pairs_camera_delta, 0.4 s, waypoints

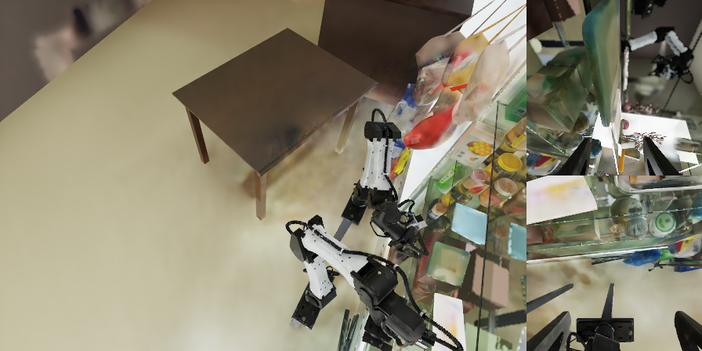R 331 406 808, 39 68 62, -52 72 -46, 94. L 534 267 1037, 71 68 -21, 15 -43 -89, 48. Camera 1315, 0 -53 -85

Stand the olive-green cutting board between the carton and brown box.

L: position x=+10 y=+18 z=+0 rotation rx=-5.2 ry=+4.8 rz=-2.1 grip=-1
